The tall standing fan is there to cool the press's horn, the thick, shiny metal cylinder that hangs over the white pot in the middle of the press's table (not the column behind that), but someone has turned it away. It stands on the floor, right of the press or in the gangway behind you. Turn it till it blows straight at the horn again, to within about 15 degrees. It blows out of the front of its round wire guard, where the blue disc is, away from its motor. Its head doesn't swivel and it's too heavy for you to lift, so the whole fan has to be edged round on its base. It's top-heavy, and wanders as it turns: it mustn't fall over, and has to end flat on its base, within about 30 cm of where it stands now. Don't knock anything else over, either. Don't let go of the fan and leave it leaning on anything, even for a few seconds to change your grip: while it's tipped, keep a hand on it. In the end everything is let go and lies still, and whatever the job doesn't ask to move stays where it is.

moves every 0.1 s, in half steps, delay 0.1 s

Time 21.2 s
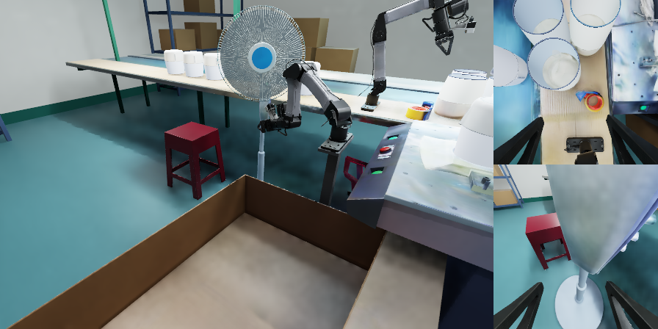C529 R525632596453536580586500551092 L742532579539588473443500418092

R524500480512568508500
R529498483512562509500
R531494491514556509500
R535496500512542509500
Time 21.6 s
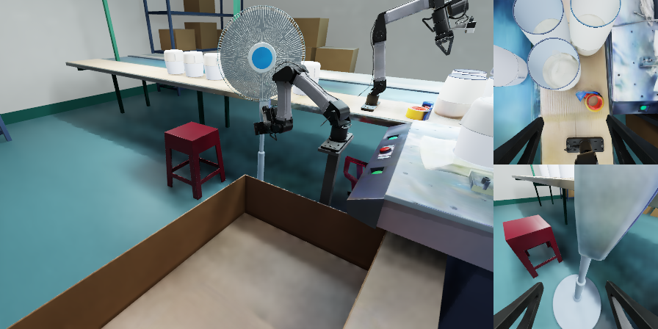C529 R522632591475533591596496528092 L742532579539588473443500418092

R534500498510536508500
R532506495508532506500
R523508491506532507500
R515510486506530507500
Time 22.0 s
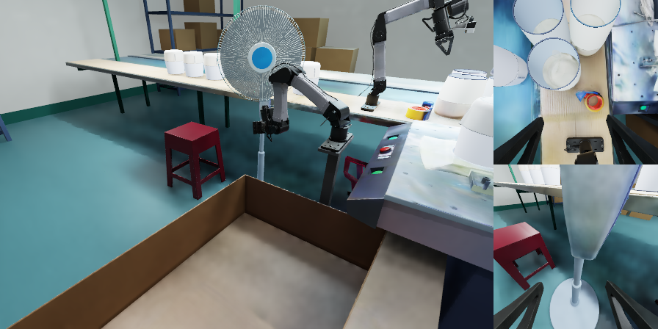C529 R523630591489528595599496513092 L742532579539588473443500418092

R517516484505530505500
R524520488503524503500
R529524491500518502500
R532524497498514502500
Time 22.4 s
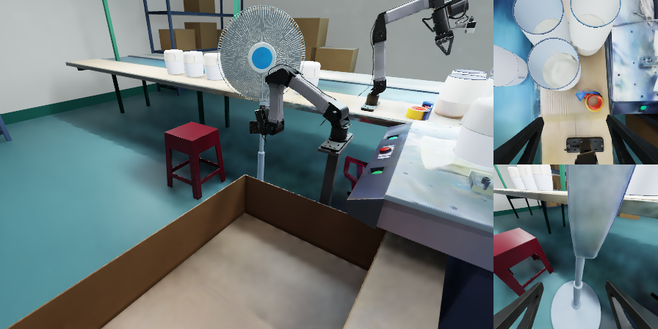C529 R521629589497525597600497503092 L742532579539588473443500418092

R528522498498510502500
R524520499498508502500
R522520499498506502500
R520516499
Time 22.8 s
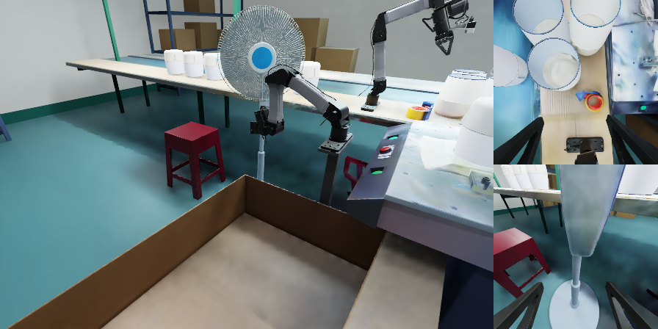C529 R522630589501525597600497500092 L742532579539588473443500418092

R514510499
R508500500
R507496503
R507496503
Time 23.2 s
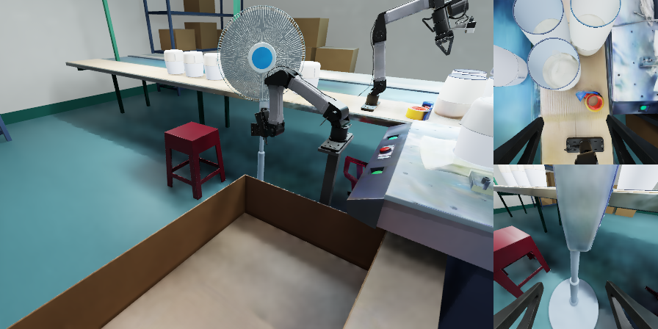C529 R523632588501526596600497499092 L742532579539588473443500418092

R505496503
R504498501
hold
hold
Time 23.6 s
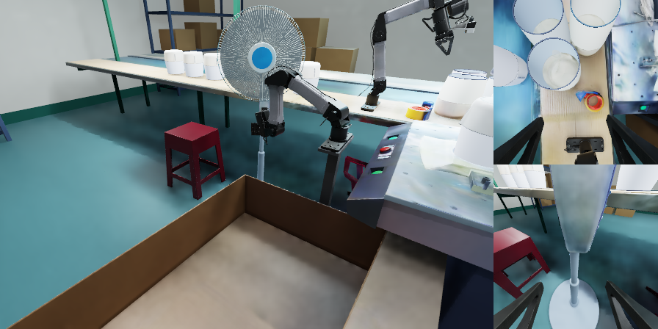C529 R524632589502526597600498499092 L742532579539588473443500418092

hold
hold
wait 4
R505494530508500500500
R507486558516500500500
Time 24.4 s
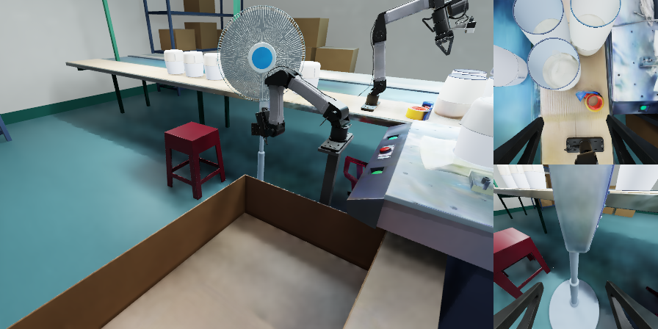C529 R524632589502525597600498499092 L742532579539588473443500418092

R507480574520500499500
R496468581525496501500
R482462574525492501500
R476464565522488499500
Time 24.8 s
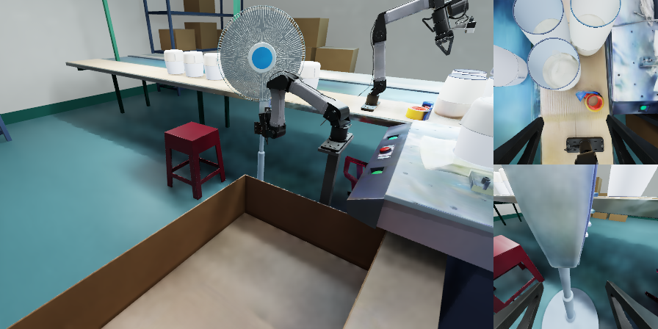C529 R529632599507517598600498493092 L742532579539588473443500418092

R476468555518488498500
R478474538514488497500
R477474532514490499500
R476478528512490499500
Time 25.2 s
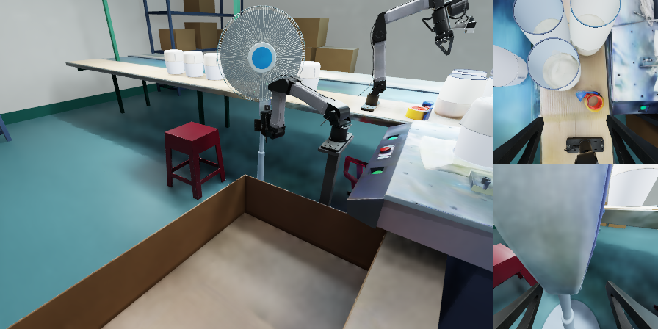C529 R529629606507510599600499494092 L742532579539588473443500418092

R476478530512490499500
R478478530510490500500
R480476529510490500500
R478478528510490500500
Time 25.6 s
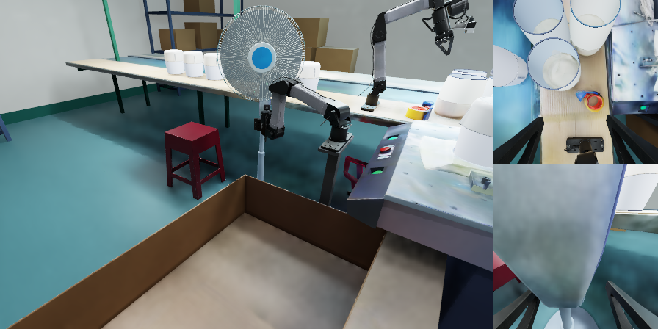C529 R529628609506507600600499494092 L742532579539588473443500418092

R478478528510490500500
R476482522510490498500
R479482515508492498500
R477484509506492499500
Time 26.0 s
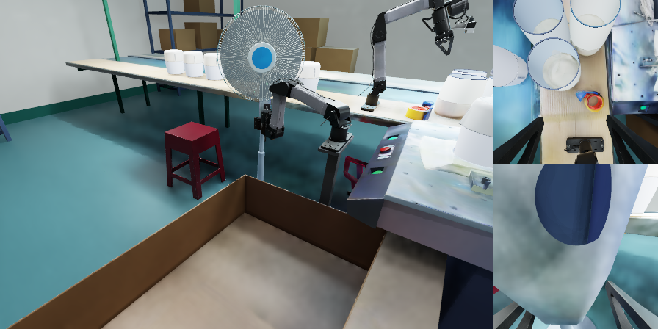C529 R529628612506504600600499494092 L742532579539588473443500418092

R477484509504492499500
R477482509506492501500
R477482509506492501500
R481486506504492501500
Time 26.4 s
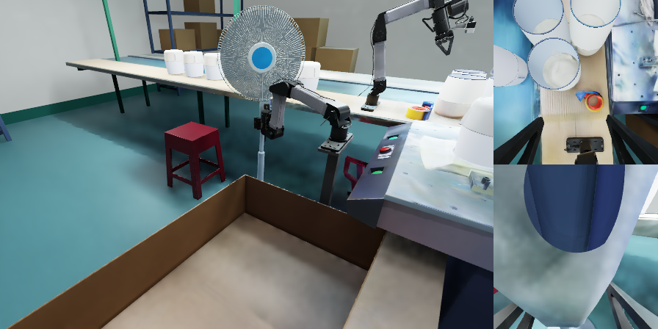C529 R528627613505503600600498495092 L742532579539588473443500418092

R486492503502494500500
R490496500
R492498502
R494498501
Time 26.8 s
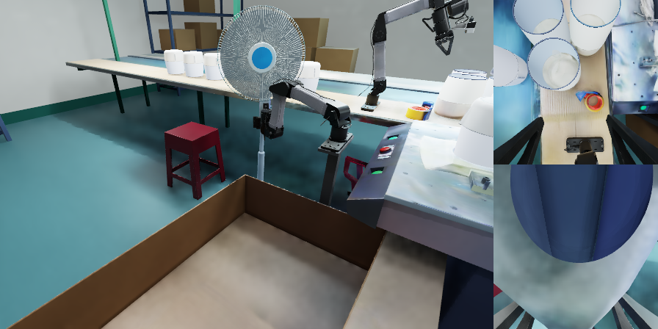C529 R527626613503502600600498497092 L742532579539588473443500418092

R496498501
R496498501
R496498501
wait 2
R498498502500500500460
R498498500500500500460
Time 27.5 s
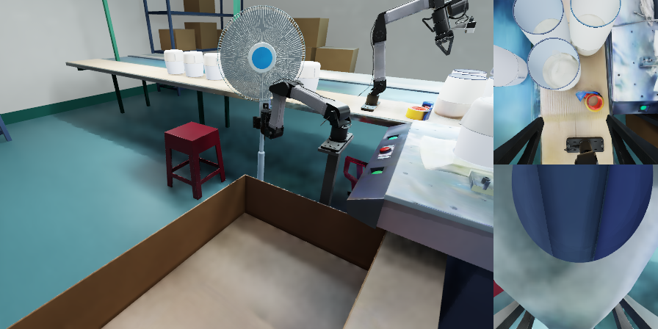C529 R527626613502502600600498498083 L742532579539588473443500418092

R498498502500500500460
R502500500500502500460
R504502499498500500460
R504502499498500500460
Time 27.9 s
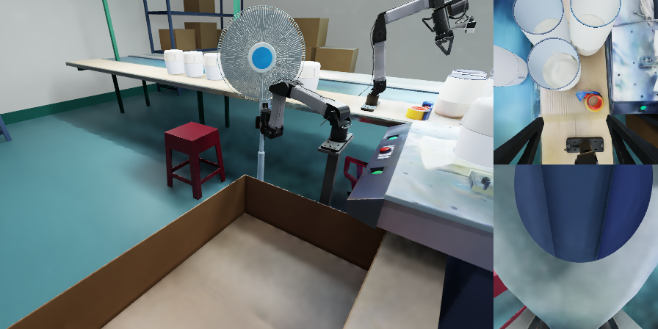C529 R526626613502501600600498498052 L742532579539588473443500418092

R502502500498500500460
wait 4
R487498515498496498490
R472494531498492498490
R459492546498486498490
R444488562496482499490
R431482575496478499490
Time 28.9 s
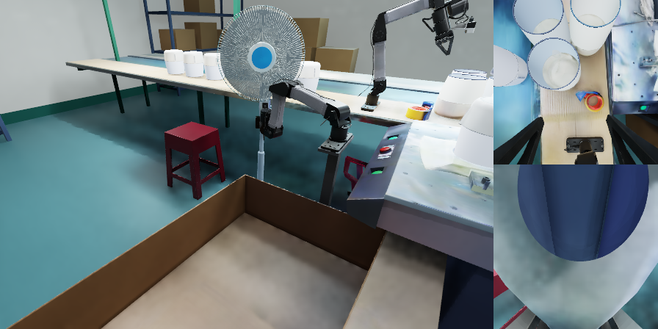C529 R525625614502501600600498498052 L742532579539588473443500418092

R422484579496472499490
R441494565494466499490
R459502546494462501490
R481506535495456503490
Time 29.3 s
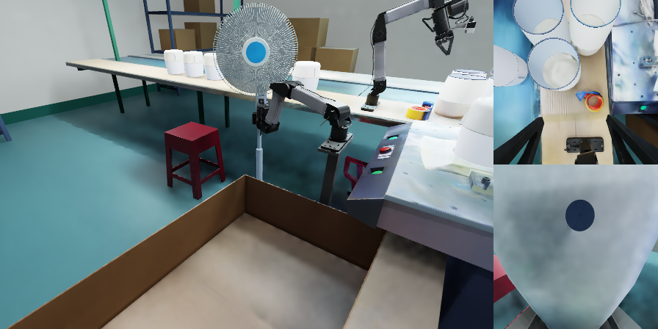C529 R521623623501502600600496499052 L742532579539588473443500418092

R495508534495452505490
R503510530493450504490
R511510530491450504490
R517508529491452504490
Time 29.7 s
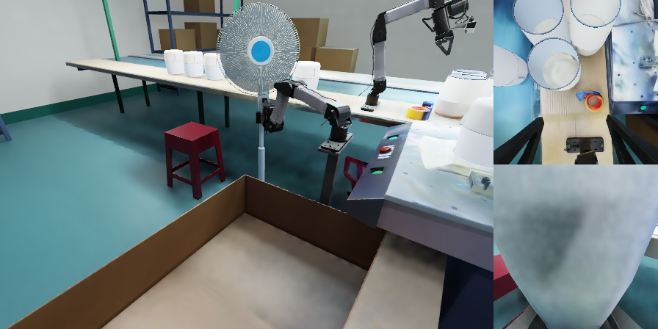C529 R525622628489500599599496511052 L742532579539588473443500418092

R521508528489456505490
R522508526486458503490
R524508525486464503490
R526508525484466502490
